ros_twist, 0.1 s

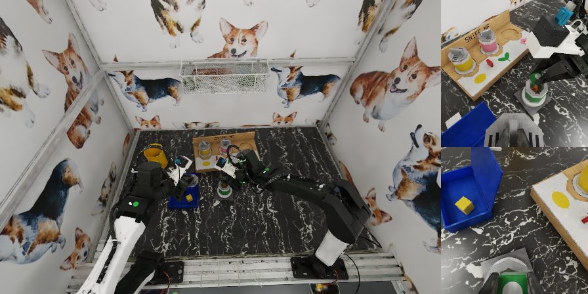R 327 40 129, 33 67 -66, 92 -40 6, 23. L 265 169 240, 63 -58 -52, -68 -73 0, 8. Camera -119 58 878, 64 -1 -77, -3 -100 -1

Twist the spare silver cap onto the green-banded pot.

right_twist: {linear: {x: -0.002, y: 0.002, z: -0.004}, angular: {x: -0.01, y: -0.04, z: -0.01}}
right_gripper: {position: 0.012}
left_twist: {linear: {x: 0.000, y: 0.000, z: 0.000}, angular: {x: 0.00, y: 0.00, z: 0.00}}
left_gripper: {position: 0.000}
